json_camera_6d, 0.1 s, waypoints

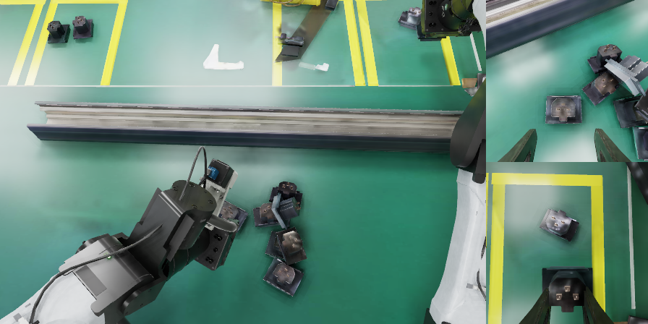R 381 -268 804, 9 -6 99, 100 -1 -9, 32. L -39 90 653, 38 -16 91, 86 42 -28, 57. Camera 699, -6 -44 -89
{"right": {"position": [0.381, -0.268, 0.804], "rotation": [-0.014, -0.998, -0.058, 0.996, -0.009, -0.092], "gripper": 0.032}, "left": {"position": [-0.039, 0.090, 0.653], "rotation": [0.340, -0.892, -0.299, 0.860, 0.423, -0.284], "gripper": 0.057}}

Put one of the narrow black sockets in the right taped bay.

{"right": {"position": [0.376, -0.271, 0.808], "rotation": [-0.018, -0.997, -0.071, 0.998, -0.014, -0.060], "gripper": 0.000}, "left": {"position": [-0.045, 0.097, 0.661], "rotation": [0.325, -0.901, -0.289, 0.876, 0.402, -0.267], "gripper": 0.058}}
